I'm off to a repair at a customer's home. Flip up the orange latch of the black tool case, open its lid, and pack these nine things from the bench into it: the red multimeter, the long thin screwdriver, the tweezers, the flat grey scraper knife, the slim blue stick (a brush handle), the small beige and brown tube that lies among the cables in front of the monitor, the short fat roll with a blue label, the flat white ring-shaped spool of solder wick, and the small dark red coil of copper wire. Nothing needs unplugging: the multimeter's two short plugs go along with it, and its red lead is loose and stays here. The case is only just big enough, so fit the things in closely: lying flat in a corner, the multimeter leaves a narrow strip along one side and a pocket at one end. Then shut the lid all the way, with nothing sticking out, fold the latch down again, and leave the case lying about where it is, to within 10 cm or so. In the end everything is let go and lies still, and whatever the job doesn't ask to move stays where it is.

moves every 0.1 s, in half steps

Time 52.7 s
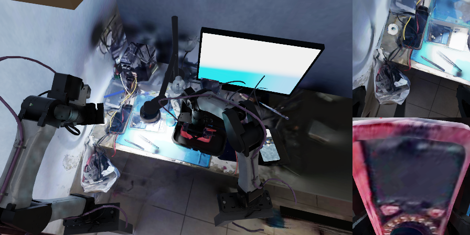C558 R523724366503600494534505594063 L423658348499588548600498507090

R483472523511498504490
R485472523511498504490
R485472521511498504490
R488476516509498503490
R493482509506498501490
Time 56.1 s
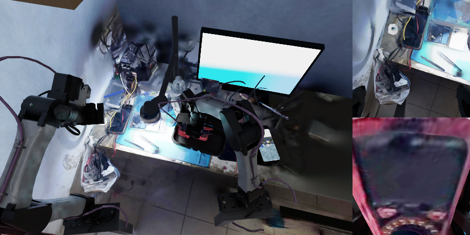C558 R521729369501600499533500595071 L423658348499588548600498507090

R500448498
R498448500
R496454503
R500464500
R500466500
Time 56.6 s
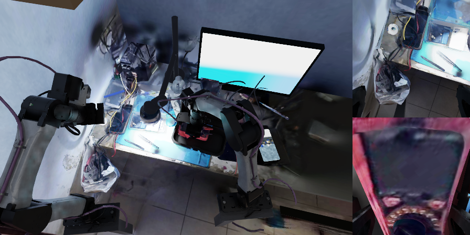C558 R522726368502600497533502594071 L423658348499588548600498507090

R496466503
R495468505
R495478505
R498492502
hold
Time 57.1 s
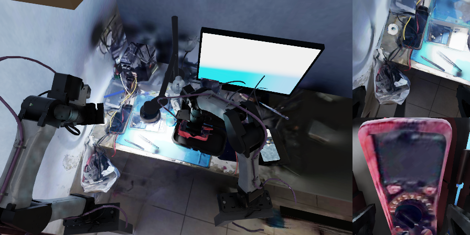C558 R521722369501600500533500595071 L423658348499588548600498507090

R500504498
R500504500
R500504500
R500504500
R498504500
R500504500
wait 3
R497468492500502500500 L502526536498512502460
R492434487500502502500 L501552573499526504460
R472434452504510512500 L505576605497536507468
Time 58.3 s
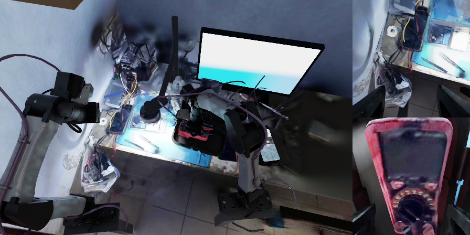C558 R521719368500600499533501594071 L422663353499589546600500502048

R453446418509516519500 L507582620499542506488
R437478384508522525500 L512574626503548506494
R429506382508526527500 L512568626507550503500
R414524404511532531463 L510566626509550505500
R401530425516536534463 L510562628509550505500
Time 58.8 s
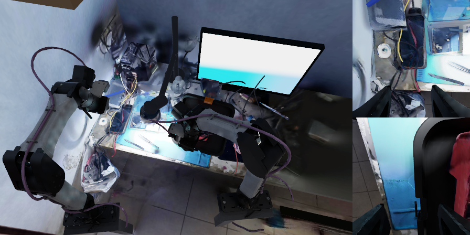C558 R509716344489599504538501592044 L423682374506592538597503477039

R385536450520538537481 L511556632513550504500
R377540465522540539500 L511554632512550502500
R373542492522540537500 L508558626511550502500
R374544510522540535500 L508560624511550504500
R392542544519534527500 L507562618509548505500
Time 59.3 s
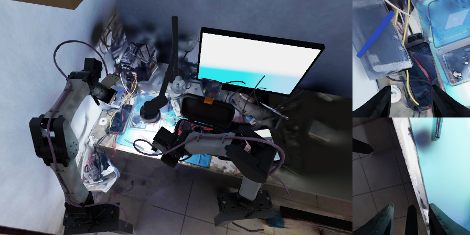C558 R488726334473595514550501586035 L424697399514592537587507451039

R411532565516528522500 L508564614507548505500
R426510583513522518500 L507552592507540503500
R434494594513516516500 L504544566502534502500
R451492587512512512500 L501530534498526500500
R465500572509508507500 L502520524498520498500
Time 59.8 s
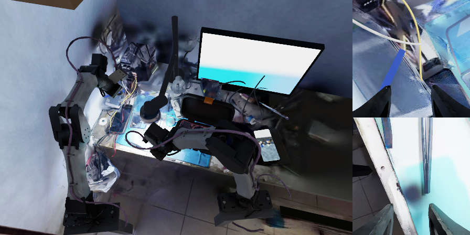C558 R476729346468592521558502581035 L425706416518591538575512435039

R478506552507504503500 L501514508497514496500
R482508541 L500514498495508497500
R488506528 L499512494495506495500
R493504521 L499512496495504495500
R496506515 L499512496495502495500
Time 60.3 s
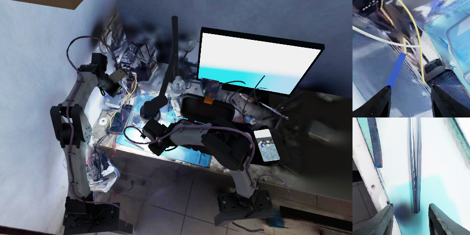C558 R474729350467592523559501581035 L425707416519591537572512432039

R498506512 L500512498495502495500
R498506514 L500510498
R498506514 L500506500
R496504513
R496502511
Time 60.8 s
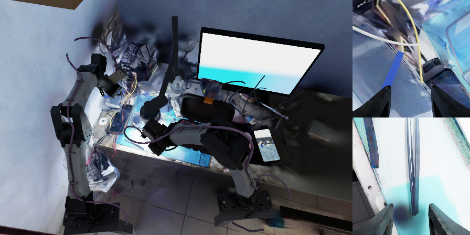C558 R474730351468592522559501581035 L425708416521591535572509431039

R495498507
R497496507
R497498505
R499498504
hold
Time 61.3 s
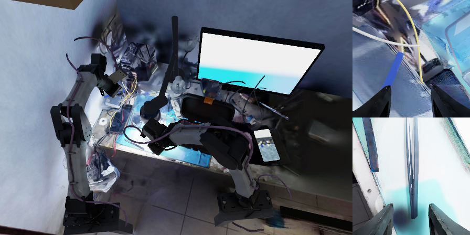C558 R473730352467591524559501580035 L425708416522591535572509431039

hold
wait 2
R498508500 L495510509502498500495
R496514503 L493516517502496500495
R495518505 L491520522504494499500
R496514503 L491514520504494499500
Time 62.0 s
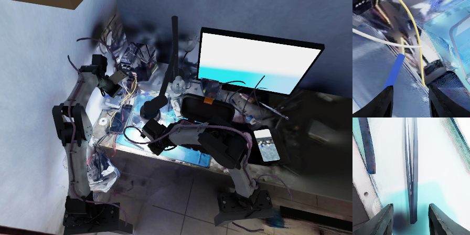C558 R473732352467592524560500580035 L425711417522591534572509431035

R494510503 L491508520506494499500
R494506503 L489504520506492497500
R494510503 L489506522506492497500
R496512503 L489508522506490497500
R496512503 L492508524506492497500
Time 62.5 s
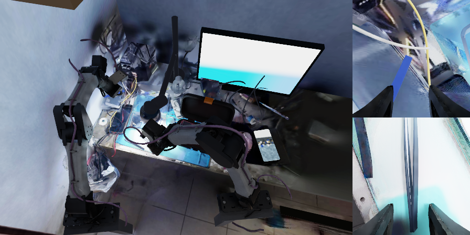C558 R472734353467591524560500580035 L423713420521591536573509433035

R496510503 L493506521506492497500
R496506503 L495502517506494497500
R500506500 L494498511504494497500
R502506498 L495496509504494497500
R504506497 L497496509504496497500
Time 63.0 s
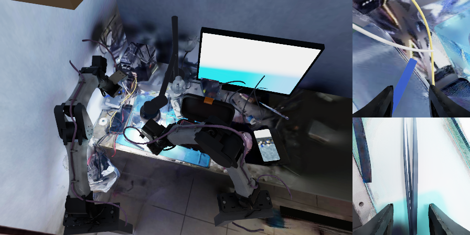C558 R471734353467591524560500580035 L423714421521590537574510434035

R504506497 L497496509
R504506497 L497496507
R504506497 L499498504
R503506495
R503506495
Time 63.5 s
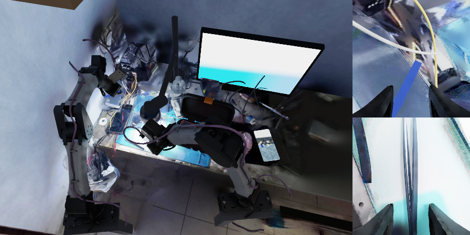C558 R471734354466591525560500580035 L422713422521590539575510435035

R503506495
R504504497
R503504495
R504504497
R504504497498500498466
R504504497498500498466
R506506497498500498486
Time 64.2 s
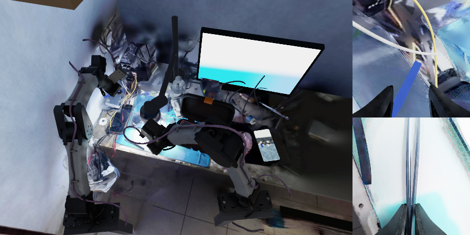C558 R471734354466591525560500580008 L422713422522590539575510435035

R505506495498500498494
R505506495498500498494
R506506497498500498494
R519486481
R533464464
R552460445
R560454432
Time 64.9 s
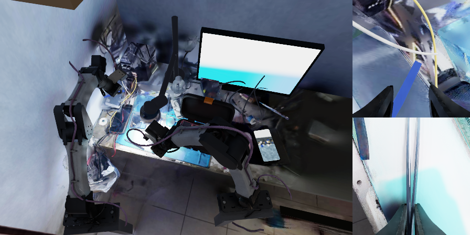C558 R478734349469593523560500580007 L422713422522590539575510435035

R549452438
R546444456505498507494
R549438476508494511494
R553434488508492513495
R558434509508486513495
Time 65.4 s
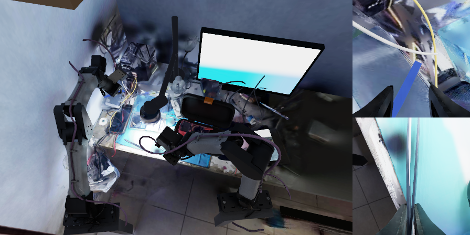C558 R493729340471593521558500582007 L422713422522590539575510435035

R558434523508482513495
R560438531508478511495
R537450518507478509494
R536452512506474509495
R545450513506472509495
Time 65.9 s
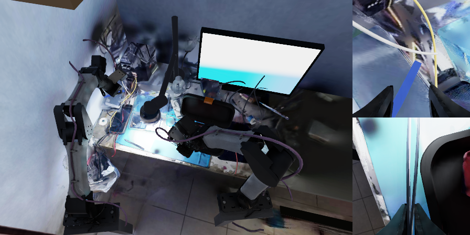C558 R505723346468593519552500586007 L422714422522590539575510435035

R560446519506472509495
R543450515507478509495
R538454510507474509495
R538460508505472507495
R543456513506474509495
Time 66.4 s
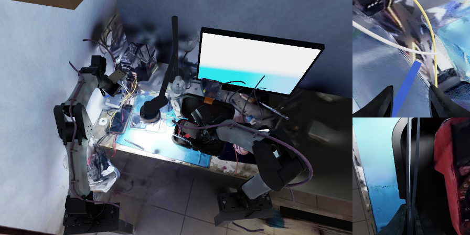C558 R519720350466593514544502590007 L422714422522590539575510435035

R537454516507476509495
R510452513510478511495
R496464511512482512495
R489476510512486512495
R492484511512490512495
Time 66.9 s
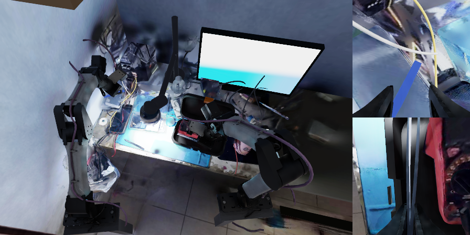C558 R524719351465593511537503593007 L422714422522590539575510435035

R492490511512492510495
R491494509510492511495
R489496510510492511495
R492498511507494509495
R491500509507494509495
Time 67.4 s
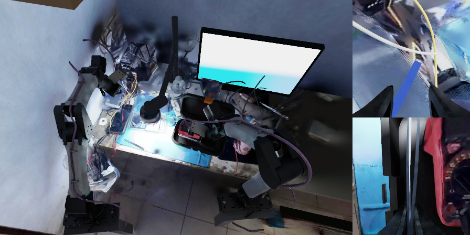C558 R525721352464593511535502594007 L422714422522590539575510435035

R489494510507494509495
R487488508507496509495
R487484508507496509495
R487484506507496509495
R487484506507496509495
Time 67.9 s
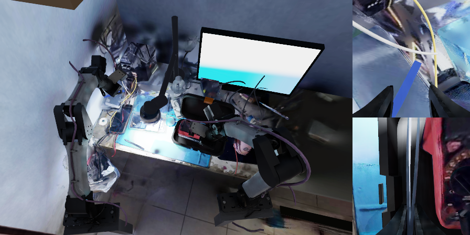C558 R526722352463592511534502594007 L422714422522590539575510435035

R487484506507498509495
R489484506505498507495
R491484506505498505495
R493486505505500505495
R495488505
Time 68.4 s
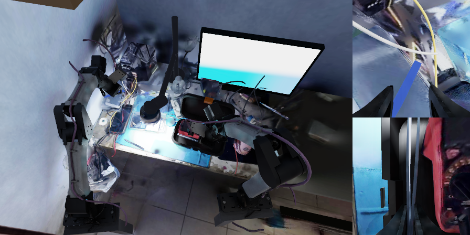C558 R524721353460591513533501594007 L422714422522590539575510435035

R496492503
hold
hold
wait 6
R502520500500498498495 L498510502
R502540500500494498495 L497522507
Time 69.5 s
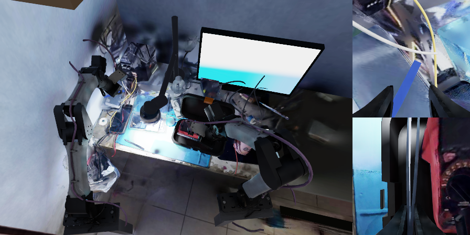C558 R524721353459590514533500594007 L422714422522590538575510435035

R500550502500492498495 L496530511
R500554502500492498495 L495538517
R497542507502494500495 L495534517
R497530509502494502495 L494526513
R495520509 L494514511
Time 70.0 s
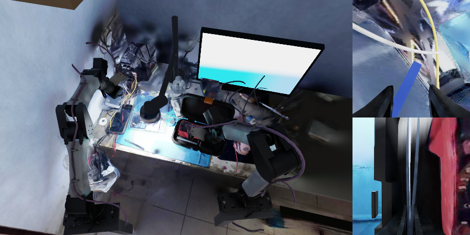C558 R524729352460591512531501595007 L422718422522590537575509435035

R497512507 L494506513
R500510502500496500514 L494506511
R502510500500498500506 L496506511
R502510500 L495506509
R502510498 L495506507
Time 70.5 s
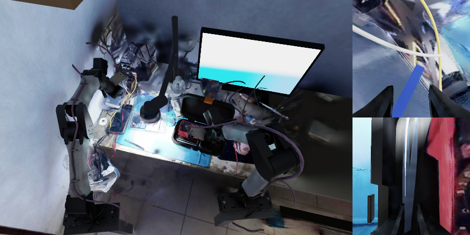C558 R524729353459590513530500595013 L422719423522590538575510435035

R502508500 L495502505
R502506500 L496498503
L496498503
R504496499 L496498503
R506488499
